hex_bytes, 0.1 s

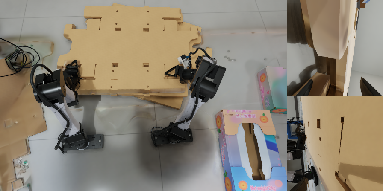R 178 938 484, -85 50 18, 52 85 6, 77. L -343 961 544, 2 29 96, 0 -96 29, 66. Camera 1007, 3 93 36, 100 -4 0

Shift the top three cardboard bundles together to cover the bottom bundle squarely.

7FE7FD7FA8008008002728057FC7FD80080080048A
